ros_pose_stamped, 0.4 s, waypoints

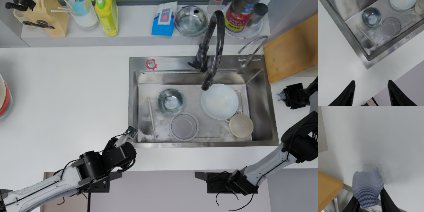R 380 -574 232, 30 7 -95, -93 -22 -30, 34. L 138 123 337, 38 -25 -89, -56 -83 0, 59. Camera 72 0 1239, 25 0 -97, 1 -100 0
right_pose: {position: {x: 0.3802, y: -0.5735, z: 0.2316}, orientation: {x: -0.776, y: 0.612, z: -0.095, w: 0.121}}
right_gripper: {position: 0.0343}
left_pose: {position: {x: 0.1383, y: 0.1227, z: 0.3372}, orientation: {x: 0.930, y: -0.284, z: 0.224, w: 0.066}}
left_gripper: {position: 0.0592}

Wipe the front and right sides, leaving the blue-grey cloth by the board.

right_pose: {position: {x: 0.3980, y: -0.5719, z: 0.2329}, orientation: {x: -0.768, y: 0.613, z: -0.107, w: 0.151}}
right_gripper: {position: 0.0519}
left_gripper: {position: 0.0603}
